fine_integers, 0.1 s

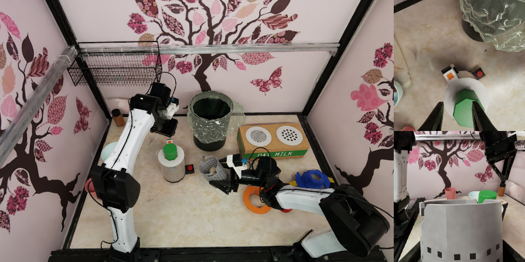R 247 0 222, 18 98 -2, 98 -18 -1, 76. L 416 172 258, 35 -15 -93, -42 -91 -1, 36. Camera -132 62 905, 65 0 -76, -2 -100 -1
24674,-17,22249,-13612,-11171,-13235,7608,41629,17217,25846,29427,-6478,5809,3640

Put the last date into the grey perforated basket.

24674,-24,22264,-13600,-11172,-13250,3481,43846,19742,23981,29606,-6260,5688,3646
